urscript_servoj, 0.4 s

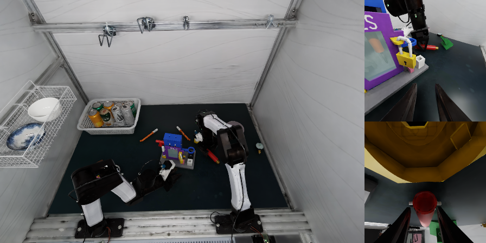R joints 15 130 101 -77 4 -19, 356 -218 17, -25 -15 -96, 58 -82 -2, 49. L joints -57 107 22 68 1 -5, 223 -36 57, 51 -81 -30, -83 -56 10, 33. Camera -138 -58 879, 65 -1 -76, -2 -100 -1
servoj([0.2617, 2.2690, 1.7596, -1.3410, 0.0685, -0.3375]) # right
rq_move(114) # right
servoj([-0.9959, 1.8622, 0.3794, 1.1830, 0.0227, -0.0874]) # left
rq_move(159) # left

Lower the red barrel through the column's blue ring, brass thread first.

servoj([0.2634, 2.2546, 1.7315, -1.3003, 0.0710, -0.3349]) # right
rq_move(111) # right
rq_move(161) # left
